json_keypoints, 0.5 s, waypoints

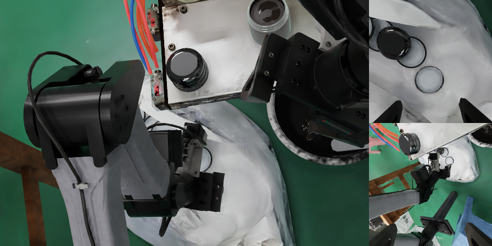R 210 -31 474, 20 55 -81, -48 -67 -57, 89. L 250 148 89, 22 -17 -96, -44 -90 6, 75. Camera 18 -5 1013, 36 15 -92, -24 -94 -25
{"right": {"points": [185.6, -96.2, 571.2, 235.6, 6.0, 504.6, 183.5, -67.0, 442.7]}, "left": {"points": [223.7, 168.4, 204.3, 228.7, 105.4, 91.7, 270.8, 190.8, 86.2]}}

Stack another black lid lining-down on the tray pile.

{"right": {"points": [184.3, -179.8, 594.1, 242.8, -66.7, 559.8, 163.8, -99.5, 491.6]}, "left": {"points": [221.3, 166.0, 190.8, 226.4, 107.1, 76.0, 268.8, 192.8, 73.7]}}
